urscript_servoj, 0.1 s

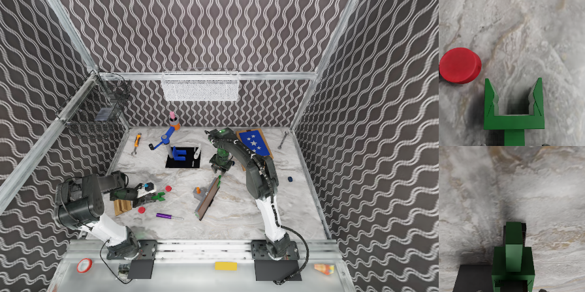R joints 31 127 114 -84 -12 58, 326 -65 103, -21 12 -97, -46 -89 -1, 34. L joints 21 97 39 -42 45 104, 230 268 26, 15 -69 -71, -98 -21 0, 33. Camera -105 -61 883, 62 0 -79, 0 -100 1
servoj([0.5474, 2.2196, 1.9937, -1.4650, -0.2102, 1.0060]) # right
rq_move(161) # right
servoj([0.3691, 1.6857, 0.6809, -0.7275, 0.7837, 1.8066]) # left
rq_move(165) # left

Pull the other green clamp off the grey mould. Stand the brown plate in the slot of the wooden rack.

rq_move(163) # right
servoj([0.3619, 1.5638, 0.7600, -0.9092, 0.7976, 1.7700]) # left
rq_move(162) # left
